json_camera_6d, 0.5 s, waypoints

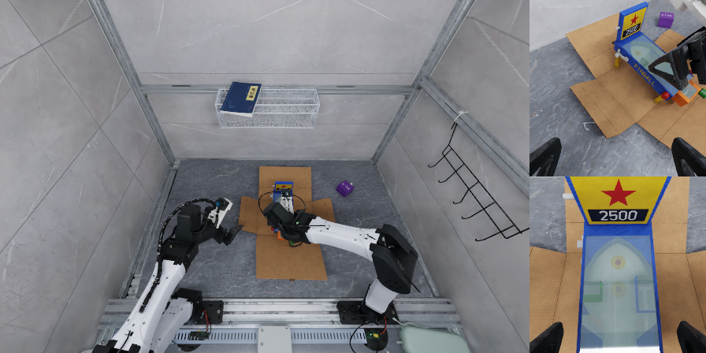R 80 147 870, 1 -15 99, 100 0 -1, 94. L -123 154 776, 58 -18 79, 74 51 -43, 94. Camera 889, 1 -64 -77
{"right": {"position": [0.080, 0.147, 0.870], "rotation": [-0.002, -0.988, -0.152, 1.000, -0.001, -0.009], "gripper": 0.094}, "left": {"position": [-0.123, 0.154, 0.776], "rotation": [0.328, -0.843, -0.427, 0.744, 0.509, -0.433], "gripper": 0.094}}

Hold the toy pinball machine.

{"right": {"position": [0.080, 0.152, 0.900], "rotation": [0.002, -0.987, -0.163, 1.000, 0.001, 0.003], "gripper": 0.094}, "left": {"position": [-0.123, 0.154, 0.776], "rotation": [0.328, -0.843, -0.427, 0.744, 0.509, -0.433], "gripper": 0.094}}
